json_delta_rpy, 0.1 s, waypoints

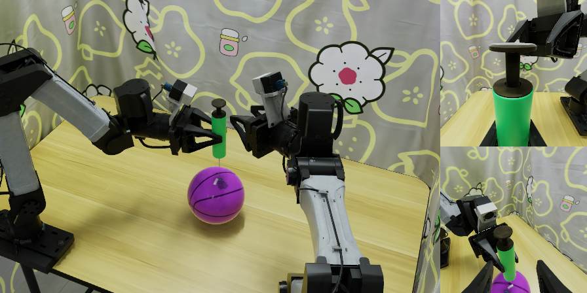R 219 -105 320, 46 88 -12, 88 -47 -1, 50. L 236 -42 245, 12 -99 7, -99 -12 -5, 30. Camera -552 -379 907, 72 30 -63, 40 -92 1

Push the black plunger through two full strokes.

{"right": {"position": {"x": -20.5, "y": -13.0, "z": 6.2}, "rotation": {"roll": -0.4, "pitch": 1.3, "yaw": 2.7}, "grip": 0.79}, "left": {"position": {"x": 1.2, "y": 15.5, "z": 60.8}, "rotation": {"roll": -3.4, "pitch": -3.8, "yaw": 0.7}, "grip": 0.00}}
